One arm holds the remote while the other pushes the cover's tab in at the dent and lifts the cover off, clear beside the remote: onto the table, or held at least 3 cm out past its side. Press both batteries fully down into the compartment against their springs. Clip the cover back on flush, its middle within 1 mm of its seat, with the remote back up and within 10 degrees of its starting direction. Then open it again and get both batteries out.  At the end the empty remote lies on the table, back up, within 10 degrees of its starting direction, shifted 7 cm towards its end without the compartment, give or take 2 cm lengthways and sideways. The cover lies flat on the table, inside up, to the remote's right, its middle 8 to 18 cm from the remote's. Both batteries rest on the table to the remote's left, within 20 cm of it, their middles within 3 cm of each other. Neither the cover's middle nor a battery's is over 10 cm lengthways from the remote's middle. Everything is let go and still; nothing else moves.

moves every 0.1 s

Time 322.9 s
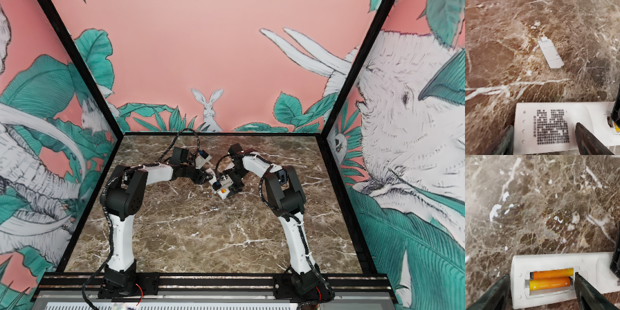C550 R485716373448584486443479580067 L468714396569564534557482419064

R500499500501500500495
R500500500501500500495
R500500500501500500495
hold
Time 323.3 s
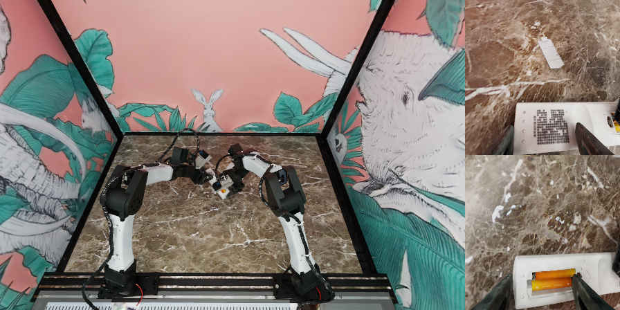C550 R486716373448584485444480580063 L468714396569564534557482419064

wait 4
R500501501
R500502500500500499500
R500503500
R501503500
R501503500
R501503500
R501503500
R501503500
R500503500
R501503500
R501503500
R501503500
R501503500
R501503500
R501503500
R500503500
R500503500
R501503500
R501503500
R499503501
R498503502
R498503502
R498503502
R498502502
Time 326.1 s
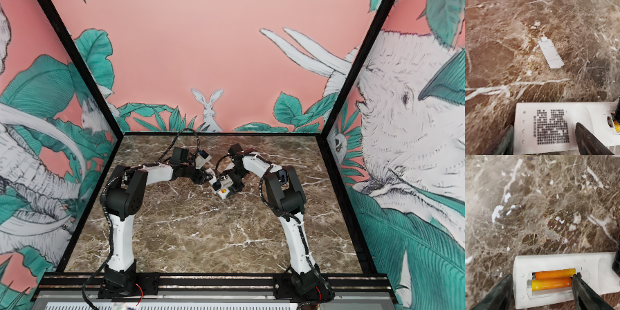C550 R486716373449584485444480580063 L468714396569564534556482419064

R498502502
R499502502
R499502502
R498502502
R498502502
R498502502
R499502502
R498502502
R498502502
R498502502
R498502502
R498502502
